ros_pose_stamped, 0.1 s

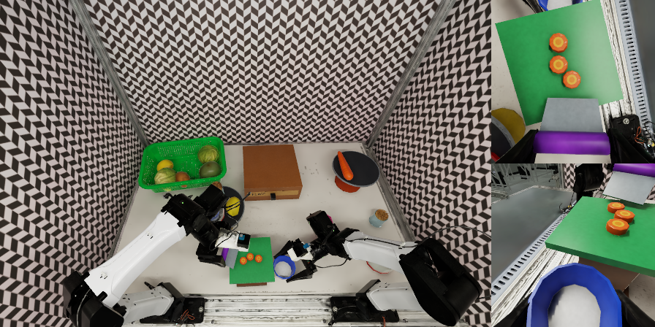R 103 -55 100, -37 87 -33, 92 38 -1, 71. L 129 131 182, -13 -37 -92, -97 22 5, 66. Camera -111 55 892, 63 1 -77, 0 -100 -2
right_pose: {position: {x: 0.1030, y: -0.0546, z: 0.1001}, orientation: {x: -0.457, y: -0.676, z: -0.316, w: 0.484}}
right_gripper: {position: 0.0709}
left_pose: {position: {x: 0.1291, y: 0.1306, z: 0.1822}, orientation: {x: 0.616, y: -0.762, z: 0.106, w: 0.169}}
left_gripper: {position: 0.0655}

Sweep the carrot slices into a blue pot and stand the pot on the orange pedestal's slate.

right_pose: {position: {x: 0.1116, y: -0.0348, z: 0.1004}, orientation: {x: -0.461, y: -0.680, z: -0.324, w: 0.470}}
right_gripper: {position: 0.0297}
left_pose: {position: {x: 0.1327, y: 0.1268, z: 0.1778}, orientation: {x: 0.612, y: -0.763, z: 0.128, w: 0.164}}
left_gripper: {position: 0.0247}
